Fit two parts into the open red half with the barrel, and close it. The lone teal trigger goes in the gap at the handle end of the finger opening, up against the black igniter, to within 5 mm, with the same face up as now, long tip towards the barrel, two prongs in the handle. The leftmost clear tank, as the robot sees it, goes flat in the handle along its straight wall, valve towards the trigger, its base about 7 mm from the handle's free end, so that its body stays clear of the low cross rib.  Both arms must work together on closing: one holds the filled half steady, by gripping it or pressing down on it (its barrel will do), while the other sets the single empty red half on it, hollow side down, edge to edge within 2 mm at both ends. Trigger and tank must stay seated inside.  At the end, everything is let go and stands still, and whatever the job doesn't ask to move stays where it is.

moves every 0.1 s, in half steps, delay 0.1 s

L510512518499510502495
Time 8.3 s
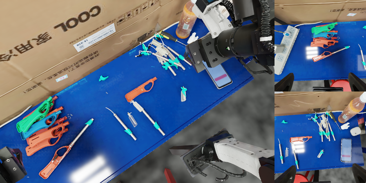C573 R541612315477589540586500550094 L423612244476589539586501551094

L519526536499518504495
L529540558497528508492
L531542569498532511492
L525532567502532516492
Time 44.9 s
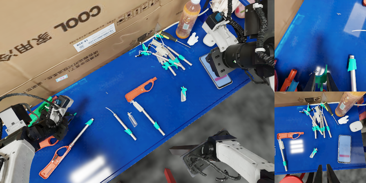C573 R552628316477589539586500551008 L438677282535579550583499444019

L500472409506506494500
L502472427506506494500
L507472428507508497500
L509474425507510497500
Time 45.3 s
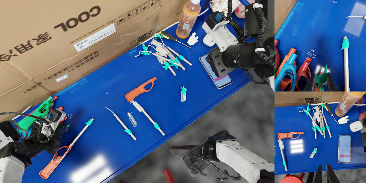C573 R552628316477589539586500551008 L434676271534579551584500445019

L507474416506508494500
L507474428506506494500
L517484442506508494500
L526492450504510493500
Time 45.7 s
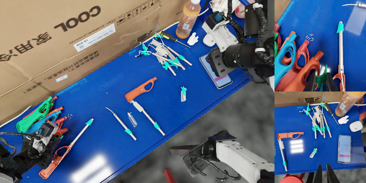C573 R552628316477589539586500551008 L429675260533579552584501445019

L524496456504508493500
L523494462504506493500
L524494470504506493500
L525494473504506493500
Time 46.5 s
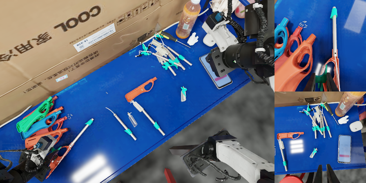C573 R552628316477589539586500551008 L427677252533579552582503443019

L529492485504502491500
L531490489502504489500
L532490492502502489500
L530490491502502489500
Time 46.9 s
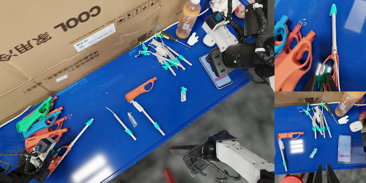C573 R552628316477589539586500551008 L427678250533579552582503443019

L529490493502502489500
L526490493503502492500
L517488497
L508490498
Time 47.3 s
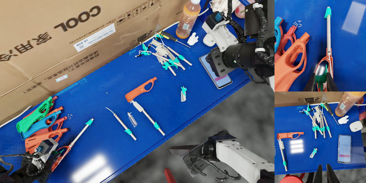C573 R552628316477589539586500551008 L430677249537577552581500442019

L502492501
hold
hold
hold
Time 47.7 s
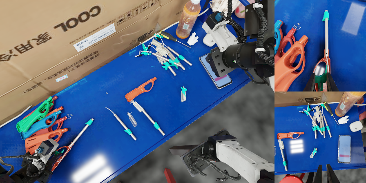C573 R552628316477589539586500551008 L431676249538576552581500442019

L496506495
L497510491
L496512488
L497512491501500503500
L496514495
L496518499
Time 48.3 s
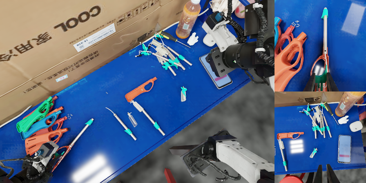C573 R552628316477589539586500551008 L431677247538576552581500442019

L492518502
L488514504
L488512504
L488512504
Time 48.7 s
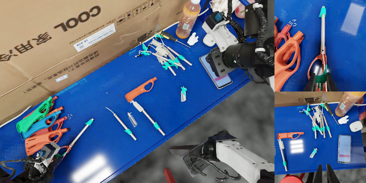C573 R552628316477589539586500551008 L432678247538576552581499442019

L488512504
L489512505
L491510503
L494510501
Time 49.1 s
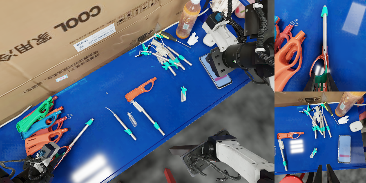C573 R552628316477589539586500551008 L431678247537576553581501442019

L498510499
L500508500
L501504498
hold
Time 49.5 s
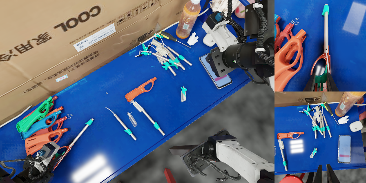C573 R552628316477589539586500551008 L431679248536576553581502442019

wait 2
L501504498
L502506497498500496500
L502508497
L504508498
L504506498498500496500
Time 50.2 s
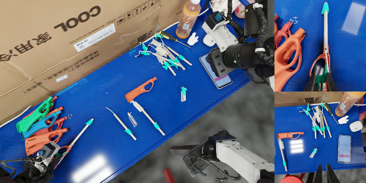C573 R552628316477589539586500551008 L431680247537576553581500442019

L501506498
L501504498
hold
hold
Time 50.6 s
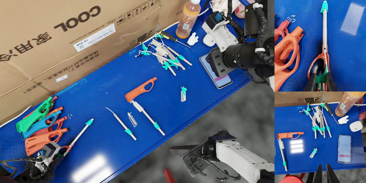C573 R552628316477589539586500551008 L431681247539576552581498442019

hold
L500498500500500500514
L500498500500500500511
L500498500500500500506
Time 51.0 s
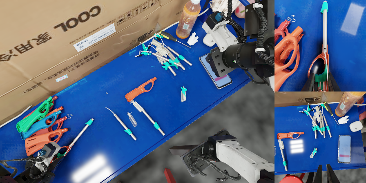C573 R552628316477589539586500551008 L431681247539576552581498442027

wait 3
L500486500
L500474500
L512458508497494501500
L522440514496488502500
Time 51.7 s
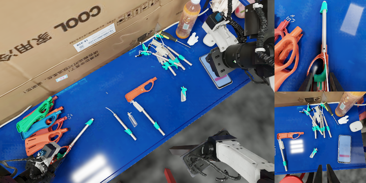C573 R552628316477589539586500551008 L432681247539576551582497442031

L543442529492474504514
L568460535486464500514
L560486525483468496508
L547496531482458498500
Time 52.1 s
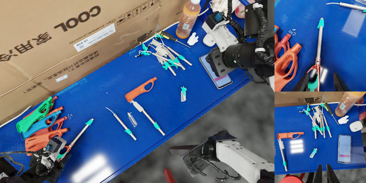C573 R552628316477589539586500551008 L440673250535578552585497448044

L540496541483452503500
L532492535488460507500
L530486541490454508500
L529488548490446508500
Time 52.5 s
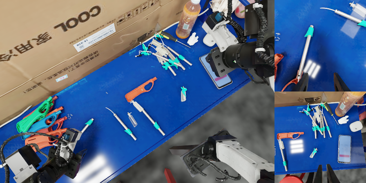C573 R552628316477589539586500551008 L451674254529583548591490461044

L527490542495456508500
L529486543496452509500
L529484550495444511500
L524482547498454511500
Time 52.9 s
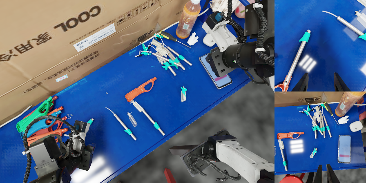C573 R552628316477589539586500551008 L459674257521588543597488477044

L525476553501450510500
L525470564502442511500
L525468564505454511500
L531468566505450511500
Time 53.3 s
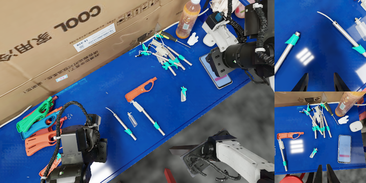C573 R552628316477589539586500551008 L469675261513592538599490492044

L532472564501444510500
L529472558503454509500
L536474555502452508500
L539476550498446511500
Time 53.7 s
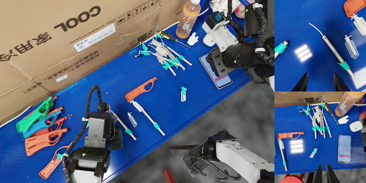C573 R552628316477589539586500551008 L477673267504593535599492510044

L534478544499456509500
L536478543499456509500
L527478535499456509500
L533480536498458511500
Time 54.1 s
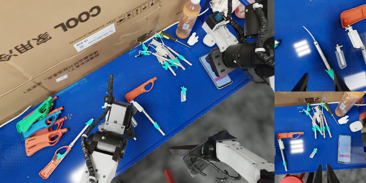C573 R552628316477589539586500551008 L484672273497595530596495527044

L525482528503468509500
L515492522503472509500
L507500519502476511500
L512502525503478509500
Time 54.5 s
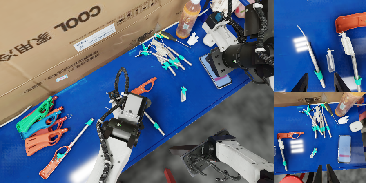C573 R552628316477589539586500551008 L490672276493596525592497539044

L512500525506482509500
L511496524508484510500
L511494524508486510500
L512494525508488510500
